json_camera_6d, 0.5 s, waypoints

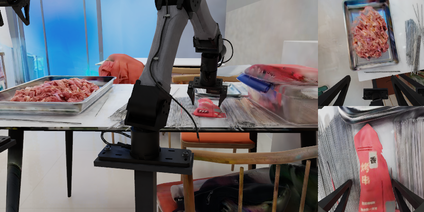R 177 -13 986, 4 81 59, 97 11 -21, 92. L -471 -274 856, 11 73 67, 98 4 -20, 92. Camera 262, 0 -97 -26
{"right": {"position": [0.177, -0.013, 0.986], "rotation": [0.234, -0.579, 0.781, 0.971, 0.105, -0.214], "gripper": 0.092}, "left": {"position": [-0.471, -0.274, 0.856], "rotation": [0.169, -0.682, 0.712, 0.980, 0.039, -0.196], "gripper": 0.092}}

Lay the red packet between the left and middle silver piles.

{"right": {"position": [0.175, -0.012, 0.986], "rotation": [0.241, -0.576, 0.781, 0.970, 0.110, -0.218], "gripper": 0.092}, "left": {"position": [-0.471, -0.274, 0.856], "rotation": [0.170, -0.682, 0.711, 0.980, 0.039, -0.196], "gripper": 0.092}}
